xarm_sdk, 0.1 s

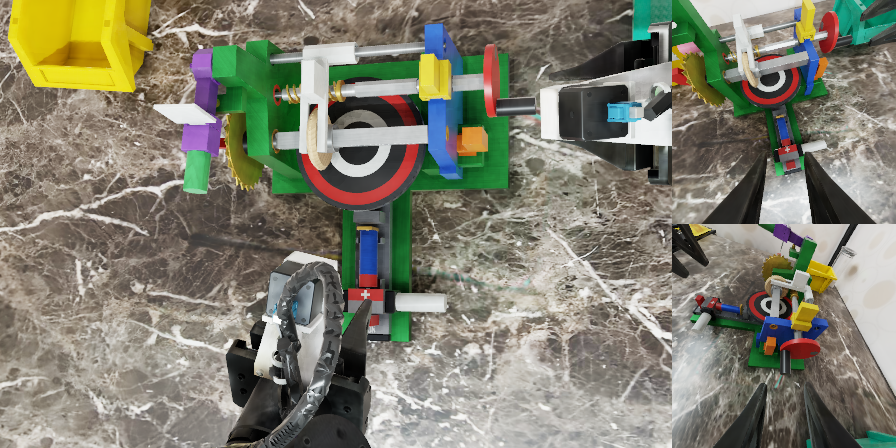R 427 -174 111, 11 87 -48, 97 2 26, 39. L 271 0 117, 69 -11 -71, -22 -97 -7, 39. Camera 299 -189 692, 7 32 -95, 3 -95 -32
right.set_servo_cartesian([427.4, -173.8, 111.3, 152.0, -56.8, 115.0])
right.set_gripper_position(353)
left.set_servo_cartesian([271.3, 0.5, 116.5, -174.2, -44.1, -16.9])
left.set_gripper_position(357)

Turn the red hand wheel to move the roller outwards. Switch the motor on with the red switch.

right.set_gripper_position(365)
left.set_servo_cartesian([250.9, 4.7, 91.2, -177.3, -37.9, -7.3])
left.set_gripper_position(365)
